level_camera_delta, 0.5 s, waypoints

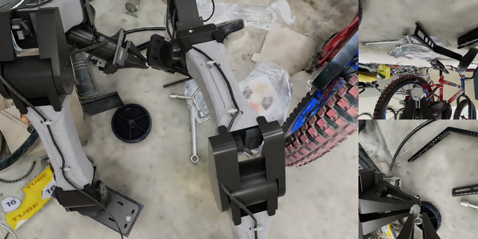R -62 687 333, -50 83 24, 85 53 -6, 12. L -91 714 337, 83 54 -15, 16 2 99, 7. Camera 851, 0 97 26, 100 0 0

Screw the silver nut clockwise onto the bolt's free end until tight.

R496501499500499500488 L502504502500500500493
